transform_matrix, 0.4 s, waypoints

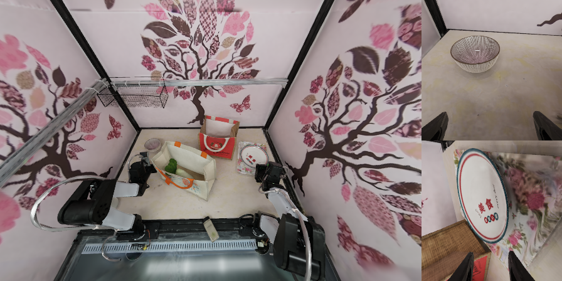R 301 -367 86, 77 -4 -63, -63 5 -77, 42. L 377 321 77, 92 7 -39, 8 -100 1, 96. Camera -57 -59 799, 64 -2 -77, -3 -100 0
right matrix: -0.065 -0.630 0.773 0.301 -0.998 0.054 -0.040 -0.367 -0.017 -0.774 -0.633 0.086; gripper: 0.042
left matrix: 0.391 0.075 0.918 0.377 0.036 -0.997 0.067 0.321 0.920 0.007 -0.392 0.077; gripper: 0.096

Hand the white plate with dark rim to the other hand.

right matrix: -0.094 -0.631 0.770 0.304 -0.996 0.066 -0.067 -0.375 -0.009 -0.773 -0.635 0.073; gripper: 0.041
left matrix: 0.390 0.075 0.918 0.377 0.036 -0.997 0.066 0.321 0.920 0.007 -0.391 0.078
